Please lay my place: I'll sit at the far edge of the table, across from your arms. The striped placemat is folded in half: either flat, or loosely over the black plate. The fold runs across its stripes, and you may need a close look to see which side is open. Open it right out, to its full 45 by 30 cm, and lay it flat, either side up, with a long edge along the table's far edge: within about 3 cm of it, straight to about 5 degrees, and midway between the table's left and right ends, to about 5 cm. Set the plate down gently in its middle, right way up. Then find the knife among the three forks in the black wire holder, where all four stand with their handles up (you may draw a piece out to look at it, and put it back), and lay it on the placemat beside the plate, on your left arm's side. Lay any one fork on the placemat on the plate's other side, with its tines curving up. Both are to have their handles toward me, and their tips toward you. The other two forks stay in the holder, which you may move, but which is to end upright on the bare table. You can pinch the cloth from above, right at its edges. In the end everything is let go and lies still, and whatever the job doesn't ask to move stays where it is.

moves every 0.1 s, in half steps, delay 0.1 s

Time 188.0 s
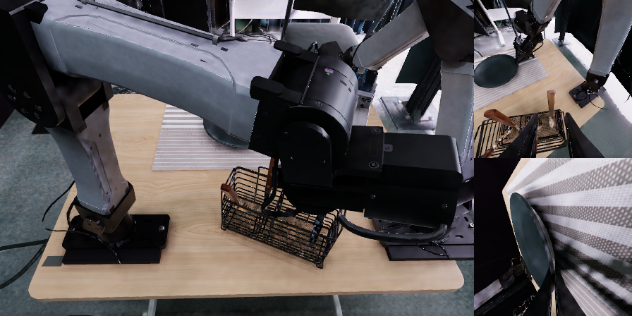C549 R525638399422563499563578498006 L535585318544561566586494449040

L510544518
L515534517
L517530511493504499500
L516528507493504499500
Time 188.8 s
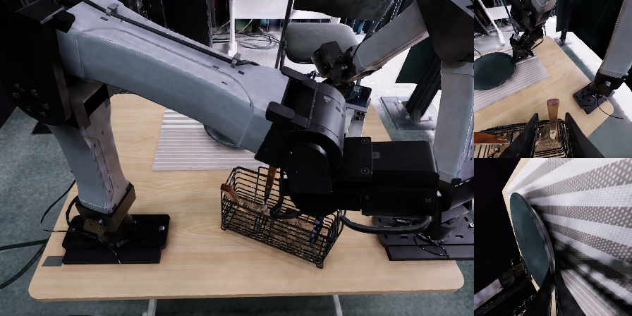C549 R525638399422563499563578498006 L537594323542561567586495450040

L509520505493504502500
L510520507493502502500
L509514503494502500500
L506514497494502500500
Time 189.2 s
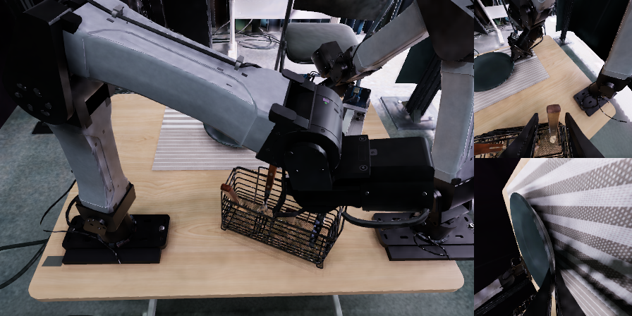C549 R525638399422563499563578498006 L538595325543562566586495449040

L503512494496504502500
L501512496494504503500
L501510496494504503500
L501510496494502503500
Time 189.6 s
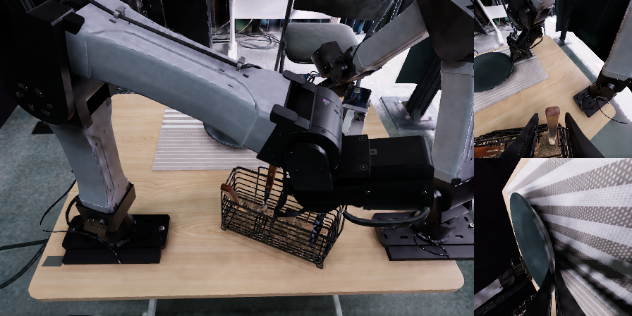C549 R525638399422563499563578498006 L539596325543562566586495449040

L500508497
L500506497
L500504500
hold
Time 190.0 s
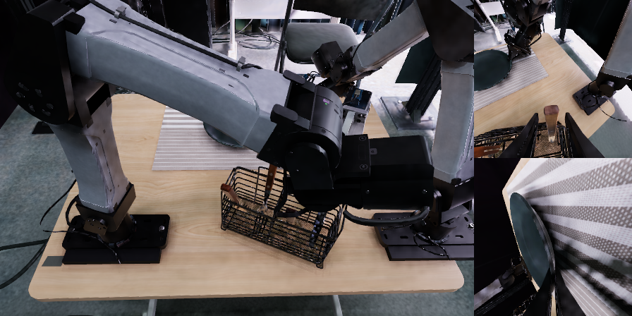C549 R525638399422563499563578498006 L539597325543563564586494449040

hold
hold
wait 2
R500500500500500500529 L500500500501500499495
R500500500500500500529 L500500500501500499495
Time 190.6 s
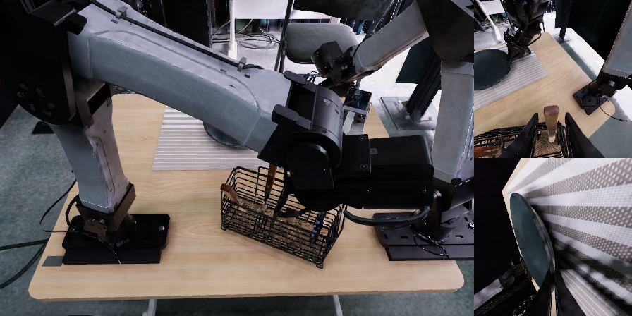C549 R525638399422563499563578498006 L539597325543564564586494449040

R500498500503500500521 L500500500500500500494
R500500506 L500498500501500499494
R502500507507502498500 L501496499501500499494
R502500507507502498500 L501496499501500499494
